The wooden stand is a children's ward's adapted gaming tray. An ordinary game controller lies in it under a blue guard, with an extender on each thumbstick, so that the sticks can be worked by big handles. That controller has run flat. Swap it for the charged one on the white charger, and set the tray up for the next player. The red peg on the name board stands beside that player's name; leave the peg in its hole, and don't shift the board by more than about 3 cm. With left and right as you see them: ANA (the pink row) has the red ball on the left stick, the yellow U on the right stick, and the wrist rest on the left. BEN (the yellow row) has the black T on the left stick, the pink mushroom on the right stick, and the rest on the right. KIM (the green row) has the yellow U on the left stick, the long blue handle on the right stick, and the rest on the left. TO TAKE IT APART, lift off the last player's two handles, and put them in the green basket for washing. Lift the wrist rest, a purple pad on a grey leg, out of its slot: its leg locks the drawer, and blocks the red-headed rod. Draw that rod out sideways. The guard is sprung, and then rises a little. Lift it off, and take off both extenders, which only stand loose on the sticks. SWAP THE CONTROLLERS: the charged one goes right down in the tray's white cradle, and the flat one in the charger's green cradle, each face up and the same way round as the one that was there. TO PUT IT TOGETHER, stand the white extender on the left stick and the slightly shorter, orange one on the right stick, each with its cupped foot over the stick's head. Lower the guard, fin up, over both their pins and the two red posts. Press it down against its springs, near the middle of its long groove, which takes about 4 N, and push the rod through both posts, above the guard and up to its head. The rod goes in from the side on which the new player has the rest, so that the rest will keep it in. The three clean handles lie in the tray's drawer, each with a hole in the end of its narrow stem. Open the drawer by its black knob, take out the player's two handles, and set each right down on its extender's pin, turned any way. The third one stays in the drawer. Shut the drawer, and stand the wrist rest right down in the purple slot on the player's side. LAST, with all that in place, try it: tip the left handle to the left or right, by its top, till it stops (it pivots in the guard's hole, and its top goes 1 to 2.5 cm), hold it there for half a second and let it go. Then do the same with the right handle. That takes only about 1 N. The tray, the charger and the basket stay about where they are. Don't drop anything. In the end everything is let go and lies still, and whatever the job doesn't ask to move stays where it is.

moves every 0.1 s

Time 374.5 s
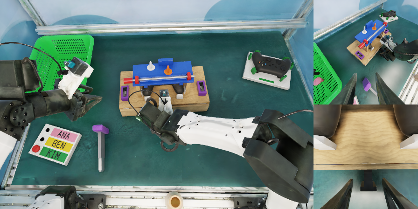C562 R500672325496582557600502505062 L451618322556564553568501427039

R500500500500500500495
R500500500500500500492
R500500500500500500492
R500500500500500500492
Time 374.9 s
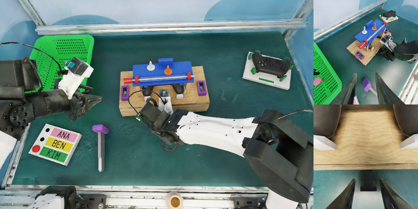C562 R500672325496582557600502505051 L451618322556564553568501427039

R500500500500500500492
R500500500500500500492
R500500500500500500492
R500500500500500500492
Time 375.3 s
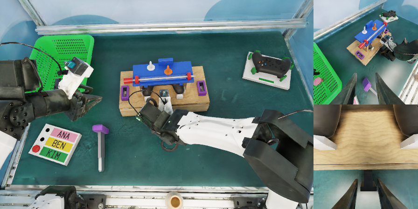C562 R500672325496582557600502505039 L451618322556564553568501427039

R500500500500500500492
R500500500500500500492
R500500500500500500492
R500500500500500500492
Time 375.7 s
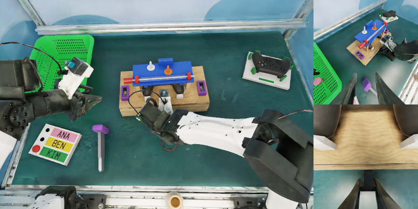C562 R500672325495582557600502505028 L451618322556564553568501427039

R500500500500500500492
R501500500500500499492
R501500500500500499495
R501500500500500499495
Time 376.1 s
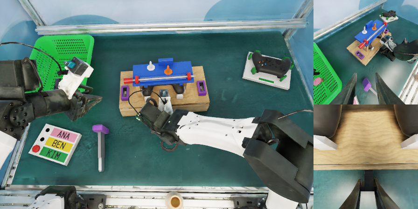C562 R500672325495582557600502505026 L451618322556564553568501427039

R501500488498500499506
R501501476496499499500
R503501465494499499500
R505501454492500499500
R506502447489500499500
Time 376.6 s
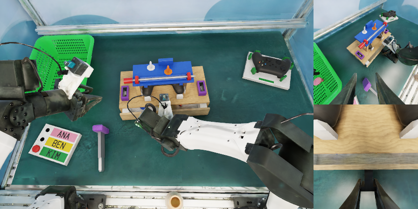C562 R500672319496583556600502505026 L451618322556564553568501427039

R506502445488500499500
R506502447487500500500
R506501450488500500500
R506501455488500500500
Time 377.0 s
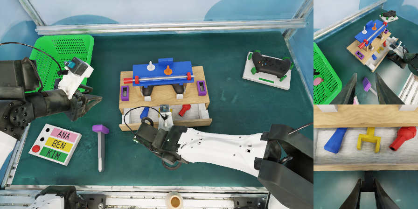C562 R501672308497585552600501505026 L451618322556564553568501427039

R505501465490500500500
R504501469490500500500
R504501471491500500500
R504501470490500500500
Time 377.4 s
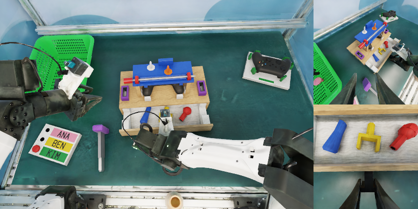C562 R501672304497587549600501504026 L451618322556564553568501427039

R504501471491500500500
R504501472491499500500
R504501473491499500500
R504501472491499500500
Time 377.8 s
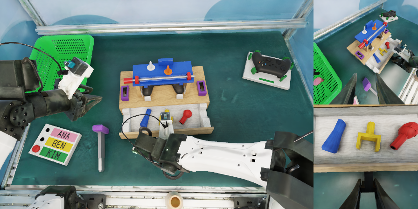C562 R501672301497588548600501504026 L451618322556564553568501427039

R504501472491499500500
R504501475491499500500
R504501477492499500500
R504501480492499500500
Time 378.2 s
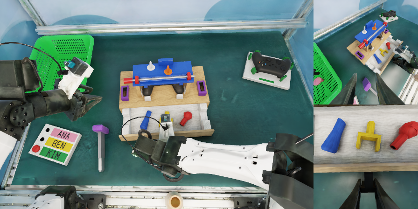C562 R501672299497588547600501504026 L451618322556564553568501427039

R503500481492499500500
R503500481492499500500
R503500481492499500500
R503501481493499500500
R503501482493499500500
R503500482493499500500
R503500482493499500500
R503501482493499500500
R503500482493499500500
R503500482493499500500
R503500482493499500500
R503500482493499500500
R503500482493499500500
R503500484494499500500
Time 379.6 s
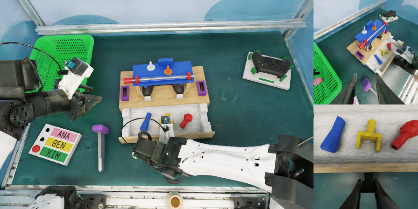C562 R501672297497590544600502504026 L451618322556564553568501427039

R503500489495500500500
R503500491496500500500
R503500491496500500500
R503500491496500500535
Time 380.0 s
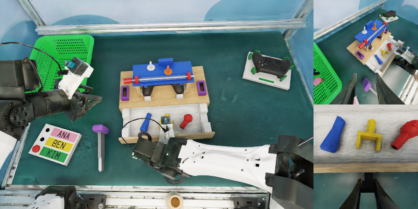C562 R501672296496590543600502504033 L451618322556564553568501427039

R503500491496500500535
R502498497499500500521
R500496506503501500500
R499496509504501500500
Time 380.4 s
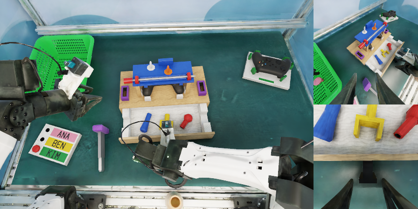C562 R502673291496593536600502505061 L451618322556564553568501427039

R499496510505501500500
R498496511505501501500
R498496511505500501500
R498496511505500501500
R498487508505500501500
R498478506506500501500
R498466503506500501500
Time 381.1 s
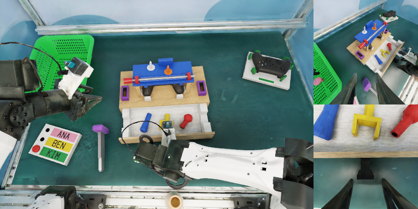C562 R503671290497593536600501505061 L451618322556564553568501427039

R496457502506500501500
R498450519509495502500
R504448535511490501500
R509451547513485500500
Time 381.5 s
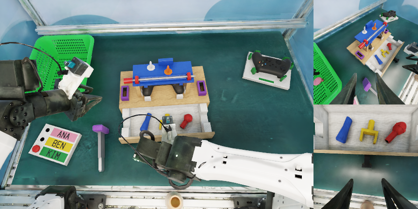C562 R503659291492592538599504511061 L451618322556564553568501427039

R509453555514482500500
R504460548513482499500
R499466541512482500500
R494475529511487500500
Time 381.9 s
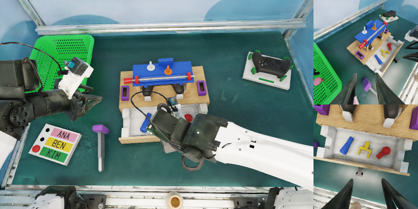C562 R508650301488590541597502525061 L451618322556564553568501427039

R492481522509491501500
R490484519509495502500
R490485518508498503500
R490484519508499504500
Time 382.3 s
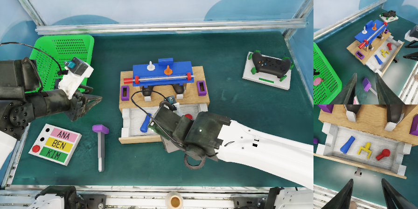C562 R508650302487590541595500531061 L451618322556564553568501427039

R490484519508500504500
R491484519508500504500
R491484519508501504500
R491484519508501504500
R491484519508501504500
R491484519508501504500
R491484519508501504500
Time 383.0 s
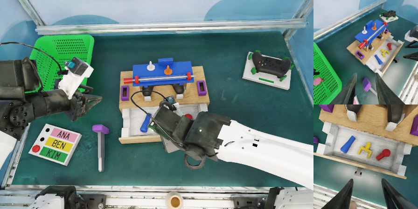C562 R508649302486590541595500531061 L451618322556564553568501427039

R491484519508501504500
R492487517508501504500
R495492514506501502500
R498497509504501501500
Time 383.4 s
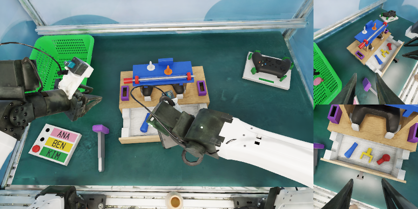C562 R506646305483588545595502531061 L451618322556564553568501427039

R500498506503501500500
R500498505
R500499505
R500499505
R500499505
R500499504
R500499504
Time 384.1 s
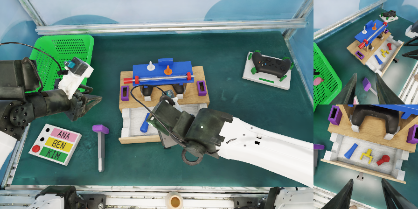C562 R506646306483588545595502531061 L451618322556564553568501427039

R500499504
R500499503
R500499503
R500500504502497498509 L503502506503502497540
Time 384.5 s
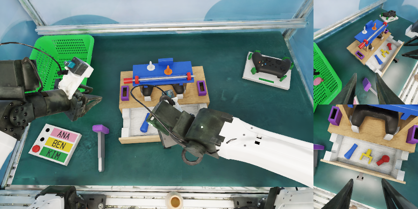C562 R506646306483587546595502531063 L451618322556564553568501427048

R499501504502493496509 L505503513505504494540
R499503505502487492505 L509505524509507489522
R498504505501482489500 L513503533514510485500
R497506504501479487500 L516499539518513482500
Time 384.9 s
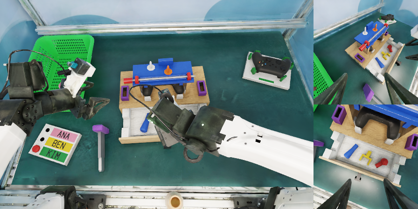C562 R506645308483587546591495542069 L452624328563558552565496424079

R497511502500477485500 L518494541521514480500
R499515500498476483500 L519489542523515479500
R500515499497475483500 L519486540524515479500
R500514499497475483500 L517483532523513482500
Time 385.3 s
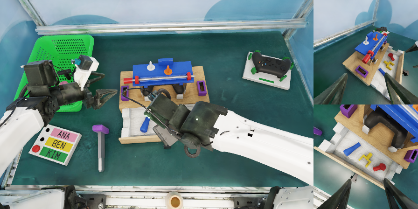C562 R505646309484588544578484560069 L457629340577538550557494418079

R501514498497474483500 L515480525521511485500
R500515498496474483500 L511477514517508490500
R501516498496474483500 L508478507513506494500
R501516498496474483500 L506483502509505496500
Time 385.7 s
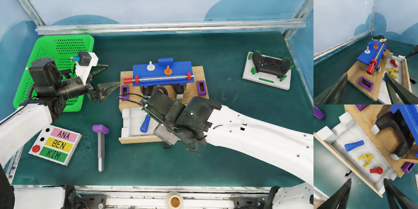C562 R505648311487590541559474577069 L459626345583524550552500414079

R501516497495473483500 L504489499505504497500
R501515497495473484500 L504493499503503498500
R501516497495473484500 L503496499502502499500
R502516497495473484500 L503496499
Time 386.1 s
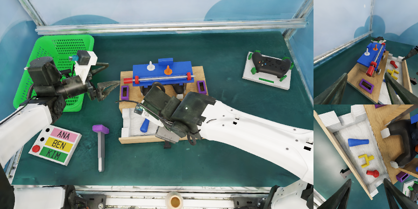C562 R504649312489592537534469589069 L459625346584522550551501414079

R502516497494473484500 L502497499
R502516496494473485500 L503497499
R503516496494473485500 L502497499
R503517495493473485500 L503497499
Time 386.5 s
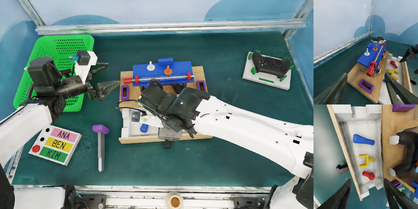C562 R503650314491594533507467594069 L459625346584522550551501414079

R503517495493473485500 L502497499
R503517495493472486500 L503497499
R504517494493472486500 L502497499
R504517494493472486500 L502497499
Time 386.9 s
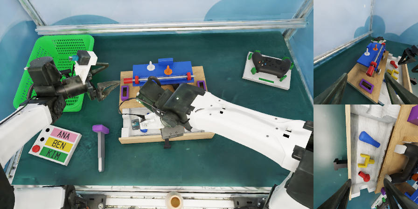C562 R503652315493595530480469593069 L459625346584522550551501414079

R504517494492472486500 L502497499
R504518494492472486500 L503497499
R505518494491472487500 L503497499
R505518493491472487500 L502497499
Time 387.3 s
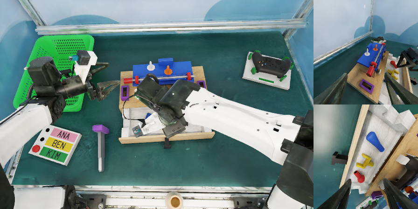C562 R502653316494596526454474585069 L459625346584522550551502414079

R505518493491472487500 L501498499
R505518492491472487500 L502498499
R505518492491471487500 L502498499
R506518491490471488500 L502498499
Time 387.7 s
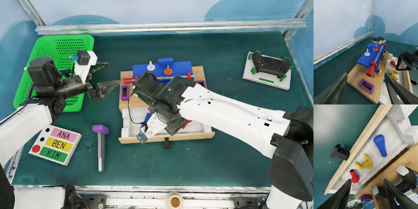C562 R502655318496597523432481571069 L459625346584522550551502414079

R506518492490471488500 L502498499
R506518491490471488500 L502498499
R506519491490471488500 L502498499
R507519490489472488500 L501499499
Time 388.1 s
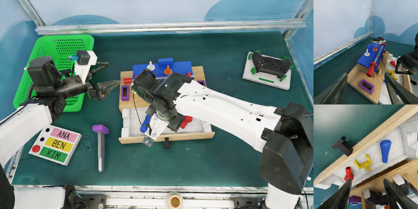C562 R501656319497598519414488550069 L459625346584521550551502414079

R508519490489472488500
R508518490489476489500
R509517489490480490500 L501499499
R509515488491486492500
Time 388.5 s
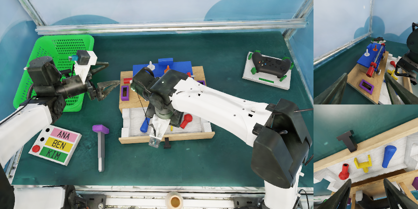C562 R500657320499599516405494531069 L459624346584521550550502414079

R510514487491492493500
R510514487492495494500
R509514488492498494500
R509514488492498494500
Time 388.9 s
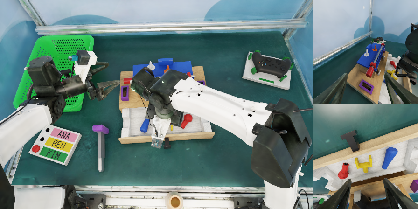C562 R500658320499599515404495526069 L460624345585521549550502413079

R509514488492499494500
R509514488492499494500
R509514489492500494500
R509514488492500494500
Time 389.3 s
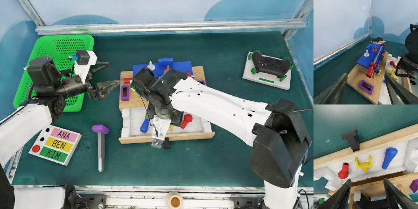C562 R500657320499599515403495526069 L460624345585520549550502413079

R509514488492500494500
R510514488492499494500
R509514488492499495500
R509514488492500495500
R509514488492500495500
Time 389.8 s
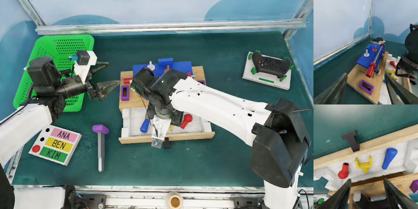C562 R500657320499599515403495525069 L460624345585520549550502413079

R509514489493500494500
R510514489493500494500
R510514489493500494500
R509514489493500494500
R509514489493500494500
R510514489493500494500
R509514489493500494500
R509514489493500494500
R509514489493500494500
R510514489493500494500
R510514489493500494500
R508512490493500495500
R507510491494500496500
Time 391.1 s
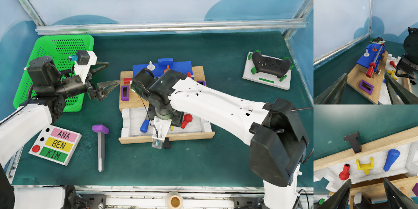C562 R501659319501599513403497525069 L460624345585520549550502413079

R507509491494500496500
R507509491495500496500
R507509492495500497500
R506509492495500497500
R506509492495500497500
R506509492495500497500
R506509492495500497500
R506509492495500497500
R507509492495500496500
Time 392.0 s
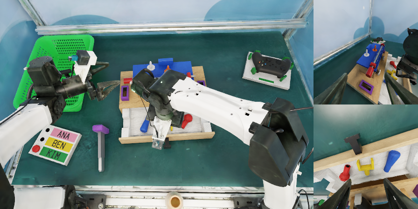C562 R501659318501599512403498525069 L460624345585520549550502413079

R506508493496500497500
R505506495497500497500
R504504497
R504503497
